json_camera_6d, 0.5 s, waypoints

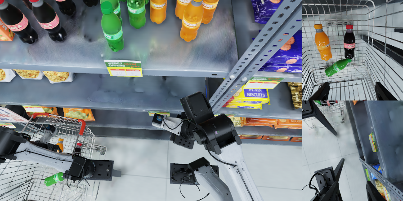R 81 108 688, -35 19 92, 30 -90 30, 43. L -497 257 1008, 17 32 93, 96 15 -22, 68. Camera 910, 0 -37 -93
{"right": {"position": [0.081, 0.108, 0.688], "rotation": [-0.886, -0.383, -0.260, 0.304, -0.905, 0.299], "gripper": 0.043}, "left": {"position": [-0.497, 0.257, 1.008], "rotation": [0.208, -0.936, 0.285, 0.964, 0.147, -0.222], "gripper": 0.068}}

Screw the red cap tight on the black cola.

{"right": {"position": [0.081, 0.108, 0.688], "rotation": [-0.887, -0.384, -0.259, 0.304, -0.905, 0.298], "gripper": 0.043}, "left": {"position": [-0.489, 0.251, 0.994], "rotation": [0.207, -0.938, 0.277, 0.961, 0.142, -0.237], "gripper": 0.068}}
